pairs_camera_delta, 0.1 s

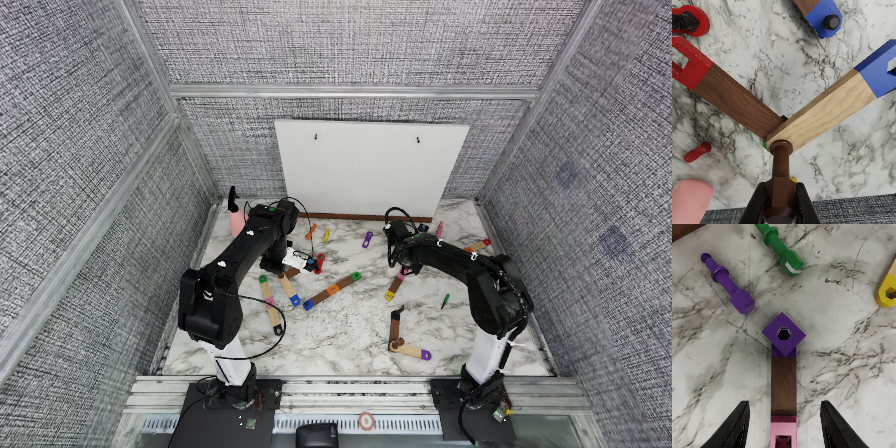R 256 121 966, 29 20 94, 83 43 -35, 50. L -177 136 851, -12 61 78, -21 76 -62, 20. Camera 886, 0 -64 -77

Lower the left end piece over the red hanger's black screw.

R: position x=+0 y=+0 z=+0 rotation rx=+0.1 ry=+0.0 rz=+0.0 grip=+1 | L: position x=+13 y=-7 z=+5 rotation rx=+0.1 ry=+0.0 rz=+0.2 grip=-20
